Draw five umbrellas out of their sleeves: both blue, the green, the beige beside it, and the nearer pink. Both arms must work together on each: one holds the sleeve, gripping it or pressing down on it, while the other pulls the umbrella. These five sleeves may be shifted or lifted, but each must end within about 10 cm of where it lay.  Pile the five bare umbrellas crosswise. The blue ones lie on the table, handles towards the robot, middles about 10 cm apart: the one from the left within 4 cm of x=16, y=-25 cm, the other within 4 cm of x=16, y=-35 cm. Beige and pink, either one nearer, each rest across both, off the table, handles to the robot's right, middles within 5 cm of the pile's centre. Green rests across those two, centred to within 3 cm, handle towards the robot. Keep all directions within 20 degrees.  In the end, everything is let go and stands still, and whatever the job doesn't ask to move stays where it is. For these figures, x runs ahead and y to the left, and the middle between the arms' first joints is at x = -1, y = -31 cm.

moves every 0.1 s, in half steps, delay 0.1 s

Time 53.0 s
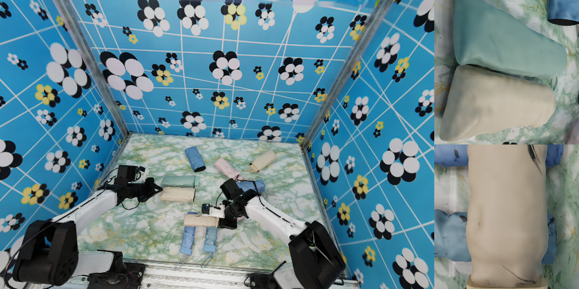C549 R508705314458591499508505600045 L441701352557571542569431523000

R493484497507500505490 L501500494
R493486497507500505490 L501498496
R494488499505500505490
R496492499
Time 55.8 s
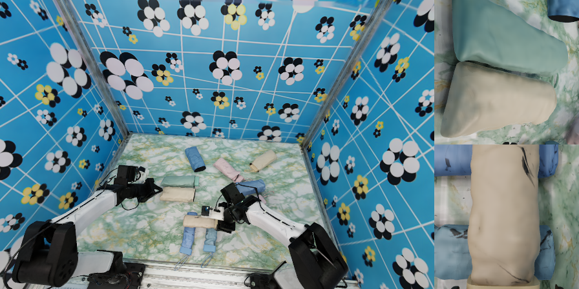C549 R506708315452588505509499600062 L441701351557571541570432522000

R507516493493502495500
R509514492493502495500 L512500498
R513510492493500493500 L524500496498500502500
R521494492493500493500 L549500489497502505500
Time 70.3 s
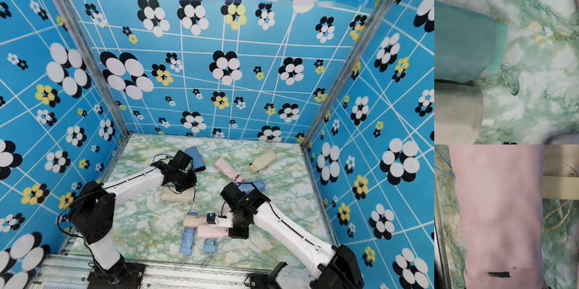C549 R521692300485599497512505599046 L479701358540588526585454525000

R409506491510510512490 L432486529499510496500
R424500496511508514490 L443484523500508498500
R436512504509510515490 L446482525499510496500
R444524506509510515490 L446482526501512496500
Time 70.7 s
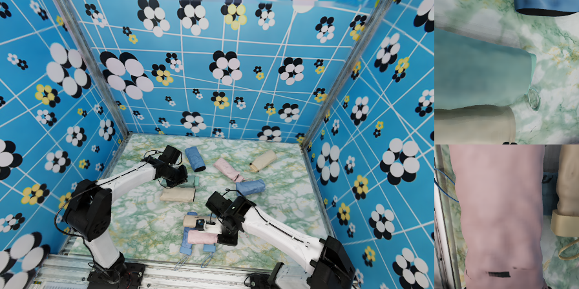C549 R512695296486599498513504599046 L468702364540588525585454526000

R442538503508508513490 L438480536501510496500
R448526504508504513490 L449480534501508496500
R456508512509504515490 L451486532501510496500
R463494519511504516490 L449494532497512496500
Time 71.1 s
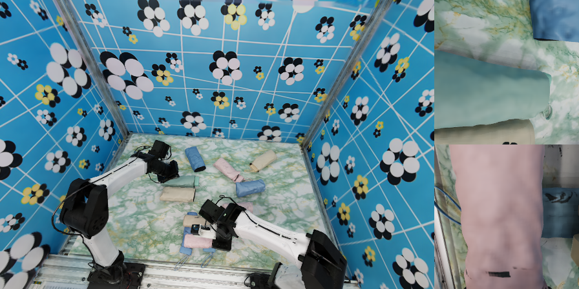C549 R508703294487599497516505599046 L457699369540588527585453525000

R469492518511504516490 L440496536497510496500
R474492515509502515490 L449496532497508496500
R476490513507500513490 L458500524499510496500
R474486513507500513490 L467504520497510496500
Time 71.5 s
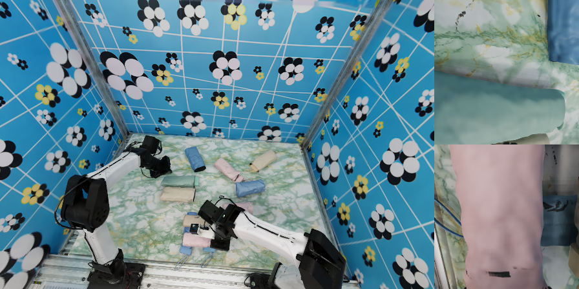C549 R506704295486599499517503598046 L447700375540588526585453525000

R474486513507500513490 L472506522497510496500
R476486513507500513490 L472506522499508496500
R476484513508500513490 L477502519499506496500
R476484513508500513490 L485500515499506494500
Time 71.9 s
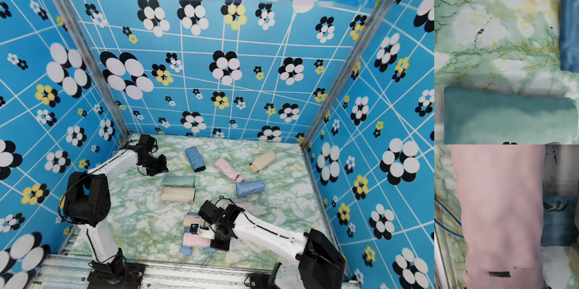C549 R506704295486599499517503598046 L442702378540588525586454524000

R476484513507500513490 L488498514499506494500
R476484513507500513490 L492502512499506494500
R476484513507500513490 L494506511499506494500
R476484513507500513490 L496508511499506494500
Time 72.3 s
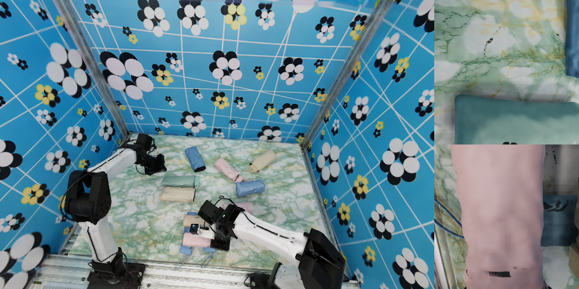C549 R506704295486599499517503598046 L440703380541588524586454523000

R476484513507500513490 L496506513501506494500
R476484513507500513490 L498500513501504496500
R478484512507500513490 L500494512503504495500
R481486510506500511490 L502492512503504495500
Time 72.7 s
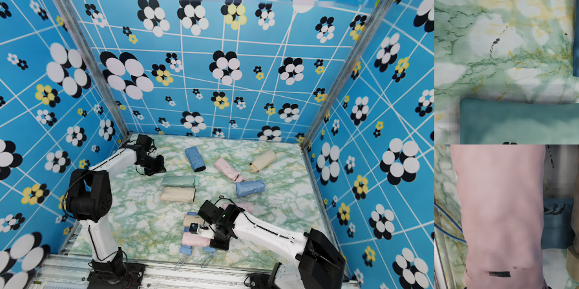C549 R505704295485599500517503598046 L439705380541588523586454523000

R485486505504500509490 L502492512503504495500
R489488504503500507490 L502492512503504495500
R490488502503500506490 L502492512503504493500
R490488502503500506490 L502492512503504493500
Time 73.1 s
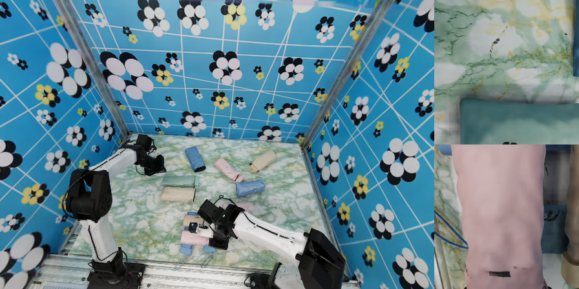C549 R504704296483599501517502598046 L439705380541588523586454523000

R492488501503500506490 L500494510
R492488501503498506490 L501496508
R493488503503498506490 L501496508
R493488503503498506490 L501496506
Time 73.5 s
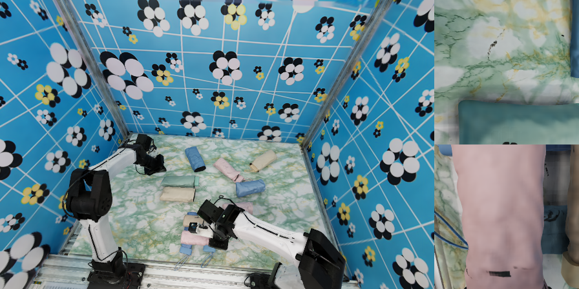C549 R504704296483599501518502598046 L439705381542588523586453522000

R492488501503498506490 L501494506
R492488501503498506490 L501496506
R493488503503498506490 L501494508
R493488503503500506490 L501496508
R493488503503498506490 L501494506
R492488501503498506490 L501496506
R493488503503498506490 L501496506
R493488503503498506490 L501496506
R493488503503498506490 L501496506
R493488503503498506490 L501496506
R492488501503498506490 L501496506
R492488501503500506490 L501496506
R492490501
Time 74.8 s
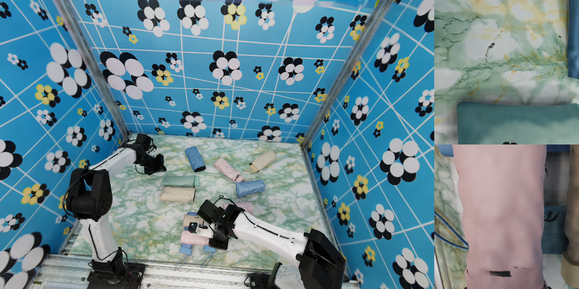C549 R504703296483598502518502598046 L439704381543587523585452521000

R492490501
R494492501
R494492501
R494500501501498506490
R494506501501496506490
R494520501501496508490
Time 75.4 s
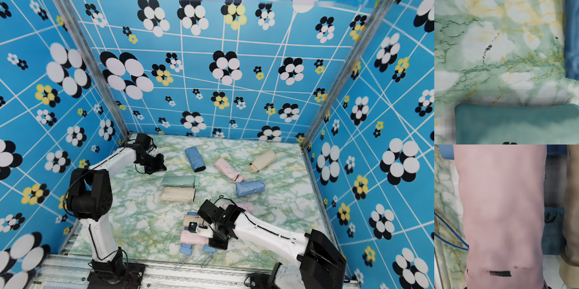C549 R504703296481598502517501598046 L440704382544587523585451521000

R496534501500494508490
R498534498499494506490
R494528501499496506490
R493516503
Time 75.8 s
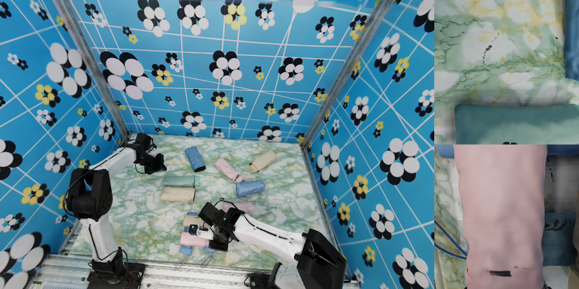C549 R503707296479598502515501599046 L440704382544587523585451521000

R494512503
R498510500498498502518
R502510498498498500518
R504512497498498498516
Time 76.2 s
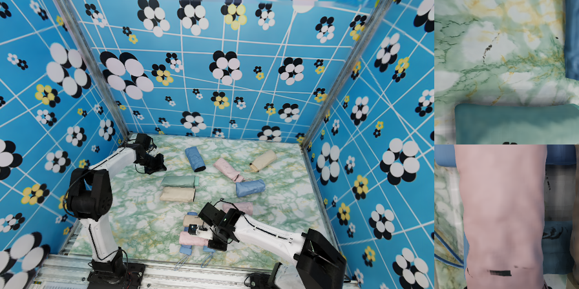C549 R502707296477597504515500599054 L440704382544587523585451521000

R509512496
R511514494495498495500
R513514493495498495500
R515510493495498495500
R517506493495500495500
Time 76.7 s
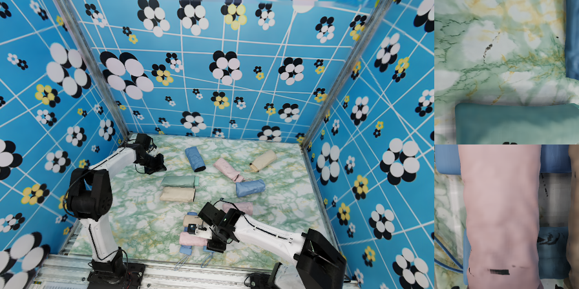C549 R501707297475597504515500599062 L440704382544587523585451521000

R526482497495500495500
R535458500497500494500
R526450528498496498500
R514452550496494503500
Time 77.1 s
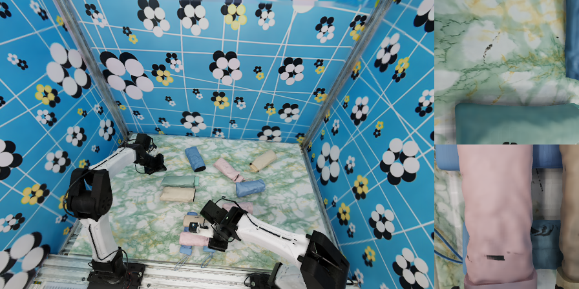C549 R503702299474596505515499599062 L440704382544587523585451521000

R506472556494492503500
R503494557492488501500
R497508558490486502500
R490510567491486506500
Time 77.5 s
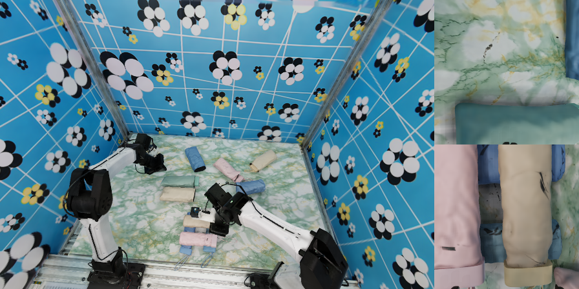C549 R502697310469595506515499599062 L440704382544587523585451521000

R493508548493488505500
R489508549495488507500
R484508558496488509500
R482508577496488511500
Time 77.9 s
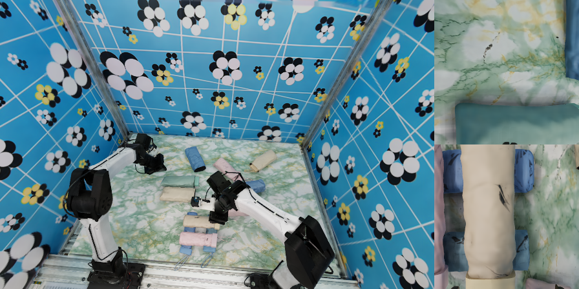C549 R500697321465594504511500599062 L440704382544587523585451521000

R487510559495490507500
R486510556496490509500
R484510558494488509500
R481512571494488511500
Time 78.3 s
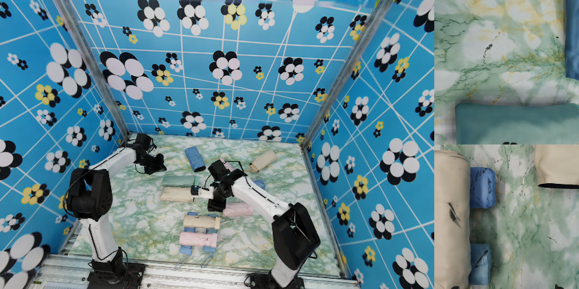C549 R497696332460592504509499600062 L440704382544587523585451521000

R492516554493492507500
R492516546491490508500
R489516551489490508500
R482516568490490510500
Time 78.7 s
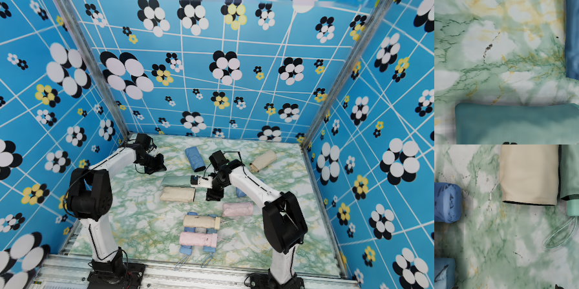C549 R494696344455589504506498600062 L440704382544587523585451521000

R493520548489492508500
R494524542487490507500
R492526544487490507500
R487528561488490510500
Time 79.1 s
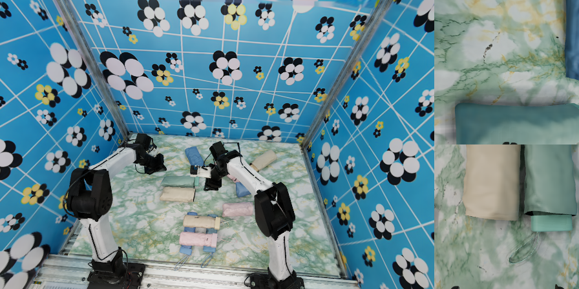C549 R491696356450586504503497600062 L440704382544587523585451521000

R496532542487492507500
R497542525485492505500
R494548513484494503500
R488552514486494503500
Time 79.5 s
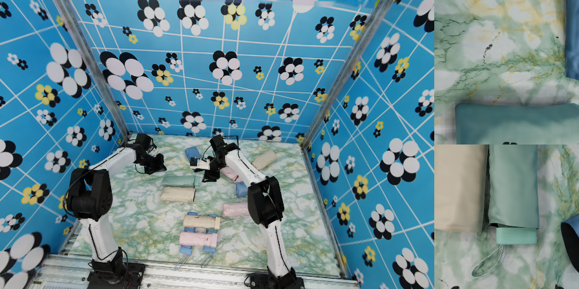C549 R488697367445584503500496600062 L440704382544587523585451521000

R492552512486496503500
R496548511486496503500
R500540508488496502500
R503536504488496502500
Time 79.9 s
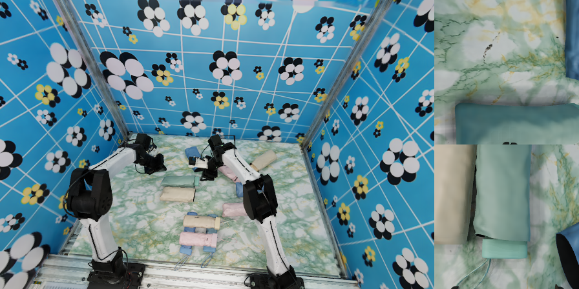C549 R485701371444583502498497600062 L440704382544587523585451521000

R504538497488498500500
R503540495487498498500
R501544496487498498500
R499544496487498498500
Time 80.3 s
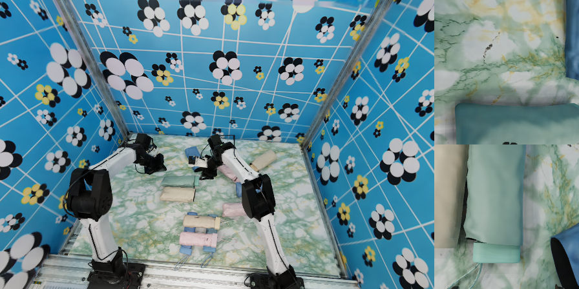C549 R485703373443582502498496600062 L440704382544587523585451521000

R500540492487498498500
R502536489487498498500
R504530487487500498500
R506528487487500498500
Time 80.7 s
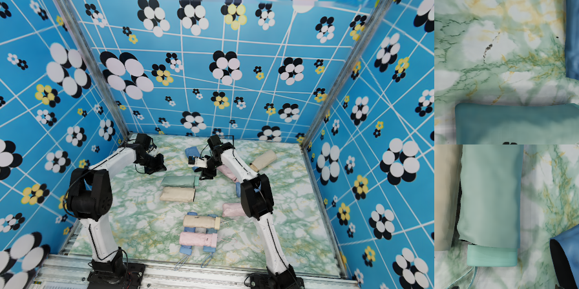C549 R484704374443582501498497600062 L440704382544587523585451521000

R506530487487500498500
R506530487487500498500
R506530487487498498500
R508530486487500498500
R508530486487500498500
R505530485487500498500
R505530485487498498500
R505530485487498498500
R508530486487500498500
R508530486486500499500
R508530486487500498500
R505530485487498498500
R505530485487498498500
R505530485487500498500
R505530485487500498500
R506530487487500498500
R508530486487500498500
R508530486487500498500
R508530486487498498500
R505530485487498498500
R505530485487498498500
R501540484487500498500
R499548484487500498500
R490566481487502498500
R486580480485502497500
R477588478485502497500
R472590479487502498500
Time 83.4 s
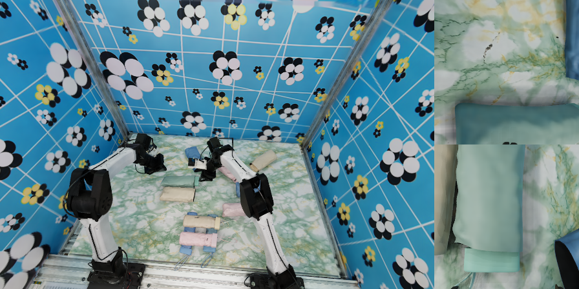C549 R483708373442582501498497600062 L440704382544587523585451521000

R477590478487502496500
R484586479487502496500
R493568485489502496500
R499556486491502496500
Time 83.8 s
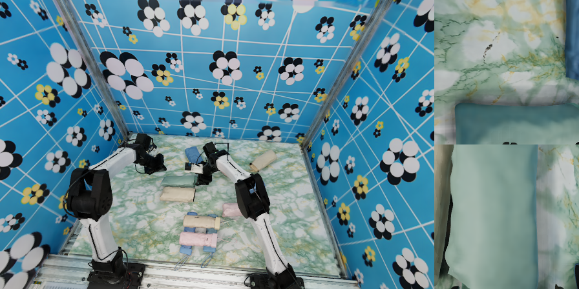C549 R479715372442581500498498600062 L440704382544587523585451521000

R504552487489502496460
R505550485489502494460
R506548487489502494460
R505546485489502494460
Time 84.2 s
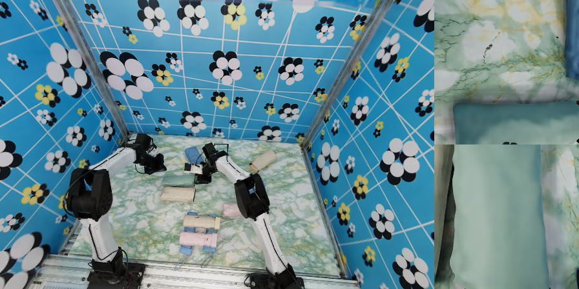C549 R478716372441581501498498600045 L440704382544587523585451521000

R505546485489502494460
R505546485489502494460
R505546485489502494490
R505546485489502494490
R506540487489508494490
R506532487489514494490
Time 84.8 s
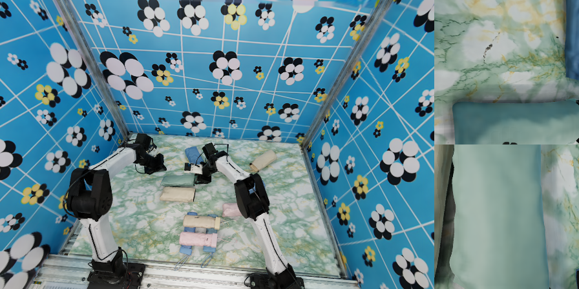C549 R478716372441581501499498600045 L440704382544587523585451521000

R502520487491530494490 L500504500
R502506489490542492490 L502506502
R494500491492548489490 L505522505
R489496494492548489490 L508536509
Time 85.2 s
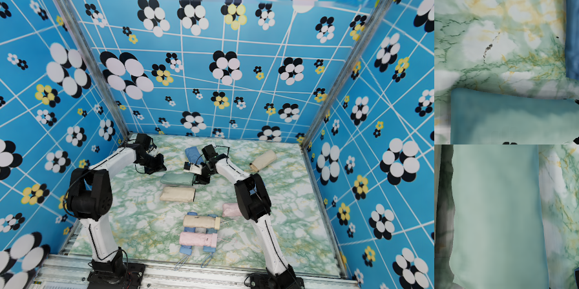C549 R476716372440579507511499599045 L440704382544587523585451521000

R493498495492536491490 L504554499495498505500
R501500496495526493490 L498568488489498508500
R509500496495516493490 L488574468482496514500
R513500495495510493490 L482574457479496516500
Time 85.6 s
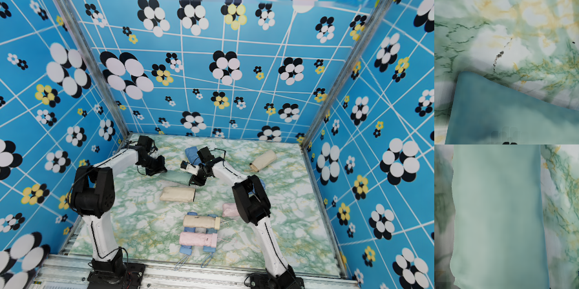C549 R473716372443581514526501597045 L439711382542588522586454522000

R527496491497508493490 L487554462482496514500
R540494486497506493490 L488554459482496512500
R569492479497506493490 L488554459482498512500
R592490472497506493490 L488554459482498512500
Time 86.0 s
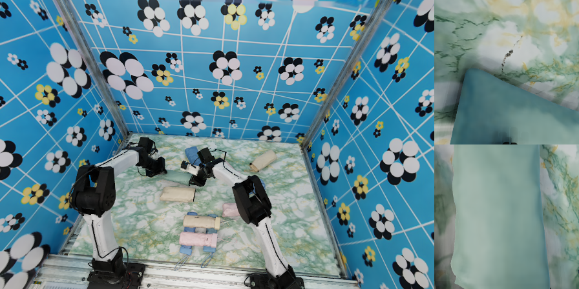C549 R474716372442580516528501596045 L439712382542589521586454523000

R587490473495504493490 L488554459482498512500
R591490473495502493490 L488554459482498512500
R592490472497500494490 L488554459482498512500
R586490472499500492490 L488554459480498512500
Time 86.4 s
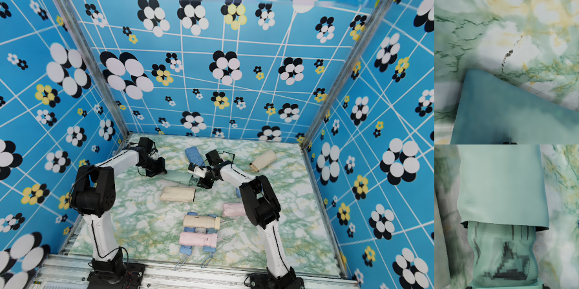C549 R484716368443580516530502595045 L439712382542588521586454523000

R594490470497500493490 L488554459480498512500
R596488470499498494490 L489554461482498512500
R588488471499498494490 L489554461482498512500
R592488470499498494490 L489554461480498512500
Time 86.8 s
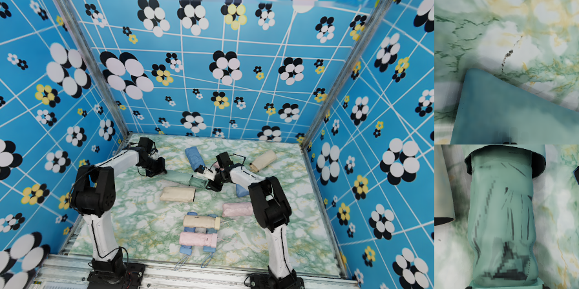C549 R496716365443581516531502595045 L439712382542588521586454523000

R594488468499498494490 L488554459480498512500
R582488470499498494490 L488554459480498512500
R580484471499498494490 L489554461480498512500
R574480472499496494490 L489554461480498512500
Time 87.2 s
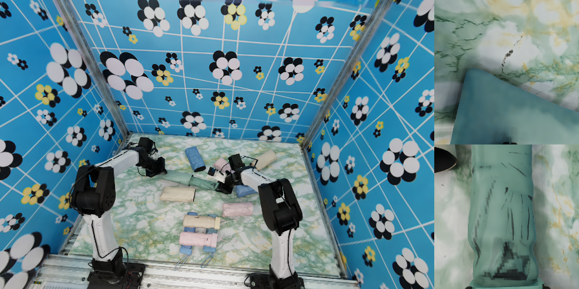C549 R507716362443581517531502595045 L439712382542588521586454523000

R562452474499496494490 L488554459480498512500
R548424477 L489554461482498512500
R527396483500504498490 L489552461482498512500
R513372492504510501490 L489548463484498511500
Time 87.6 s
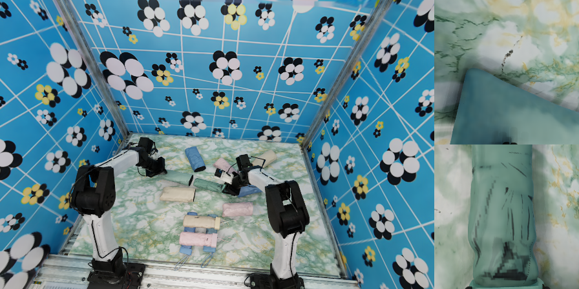C549 R515714358446583513532505595044 L439712382542588521586454523000

R503372506511512504490 L489548465484498511500
R491366498513526506490 L501522482493500503500
R484366483513538506490 L510496498502500498500
R473388456511546506490 L508466499504502497500
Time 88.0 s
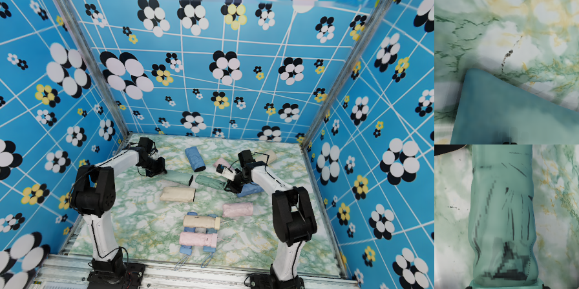C549 R517703357450585517540505592044 L439712382542588521586454523000

R466414437511548506490 L504438499505502495500
R472442448509542506490 L502428500506502497500
R474454458511546506490 L497412494506502497500
R473452466516550507490 L493404487506502497500
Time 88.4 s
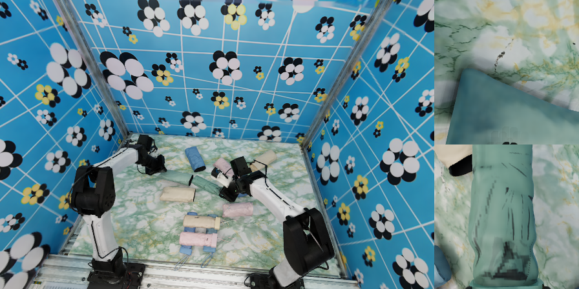C549 R511696343456586525556505583044 L439707383542588522586454523000

R475448474520544508490 L493416483
R470440473523546512490 L492418479
R469440473525550512490 L494420477
R472444479525546512490 L496428478
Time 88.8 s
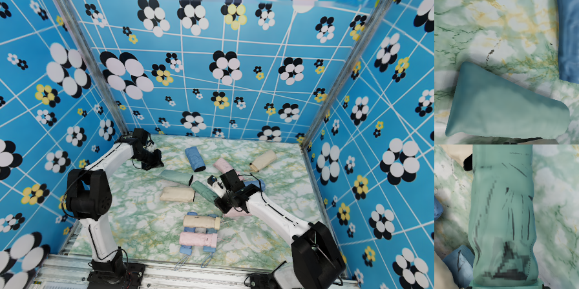C549 R507697333464588532570503571044 L437697383541588524586453523000

R470444473523548512490 L494422479501504496540
R470444473523554514490 L493418475501504496540
R476444480523550512490 L494426477501504496540
R476446472521552512490 L498436476501504496540
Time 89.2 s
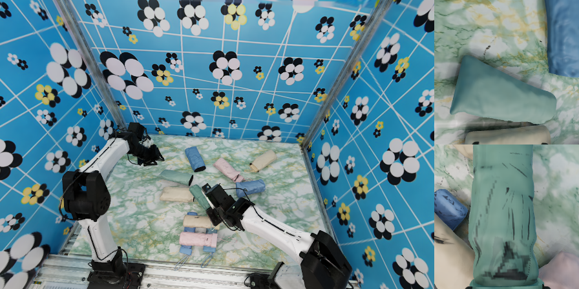C549 R500696322471587540581500559044 L435688383542588524585453523043

R483450466520558510490 L499446476501504496540
R487450474520552510490 L502456477500504498525
R482448469521554512490 L503464481502504498509
R478446472521558512490 L505468485504504497500
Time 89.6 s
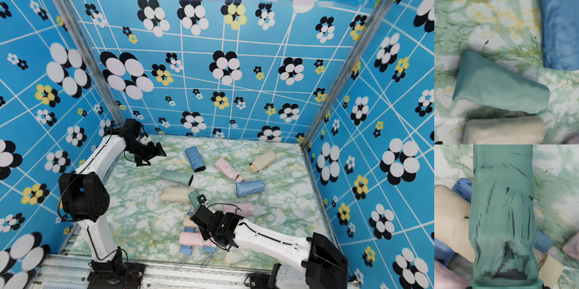C549 R496696311479586546590499544044 L434683382542588523585453523090

R480446481520554510490 L506476487
R476448472520554510490 L504476489504504497500
R482450469520558510490 L504476489506504497500
R487452472522552508490 L504476491506504497500
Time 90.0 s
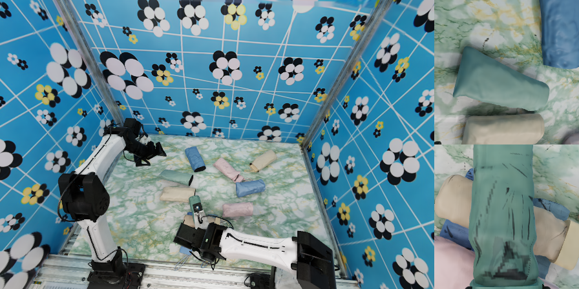C549 R490696302489586550597498525044 L434683381542588522585454524091

R491460475520548508490 L504476491506504497500
R499464486522544506490 L504476491506504497500
R502464491521538504490 L504476491506502497500
R501464494521530504490 L504476491506502497500
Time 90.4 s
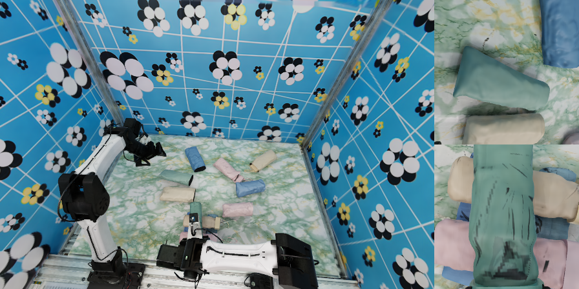C549 R486696294498585552600499506044 L434683381542588522586454523091

R502460502521524504490 L504476491506502497500
R504462509521518502490 L504476491506502497500
R505466513521512502490 L504476491506502497500
R505470515520508500490 L505478493
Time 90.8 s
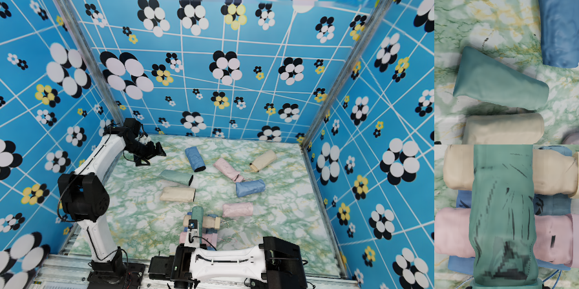C549 R485698289502585553600500495044 L434682381542588522585453523091

R503470516520506500490 L505488493
R503472516520504500490 L503500495
R503472516518504499490 L501506496
R503468518516502499490 L501506496
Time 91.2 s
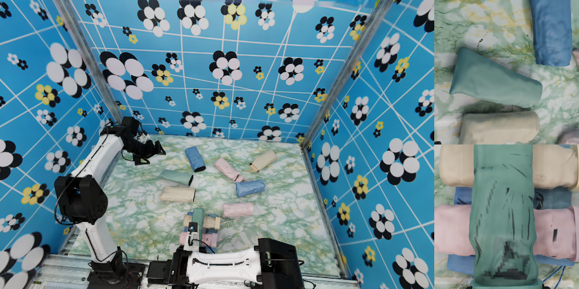C549 R484699288504584554600501492044 L434679380543587525585452521091

R504466520516502499490 L501506496
R506464519514500499490 L501506496
R506464519514500499490 L501506496
R506464519514500499490 L501506496
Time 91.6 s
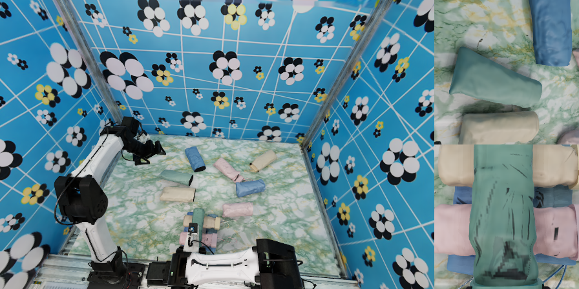C549 R484700288504584555600501492044 L434679380543587524585452521091

R506464519514500499490 L501506496
R506464519514500499490 L500506498
R506464519514500499490 L500504498
R506464519514500499490
R506466519514500499490
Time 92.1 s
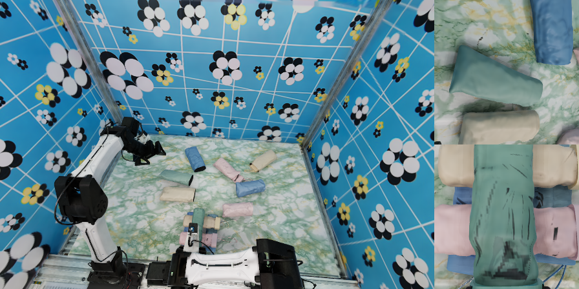C549 R484699288504584555600500491044 L435679380543587524585452521091

R503470518512500500490
R503476514510500500490
R502480512508498500490
R502482510509498502490
